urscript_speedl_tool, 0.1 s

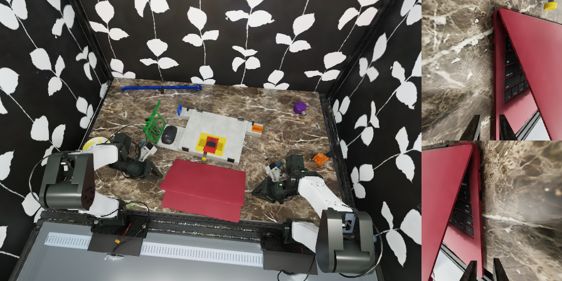R 185 857 310, -65 75 11, 72 66 -19, 16. L -195 866 385, 71 71 0, 70 -70 -15, 17. Camera 909, 1 84 54, 100 -2 0

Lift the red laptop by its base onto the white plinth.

speedl(in_tool([-0.004, 0.022, 0.022, 0.01, -0.03, -0.05]), a=5) # right
rq_move(213) # right
speedl(in_tool([0.000, 0.000, 0.000, 0.00, 0.00, 0.00]), a=5) # left
rq_move(211) # left
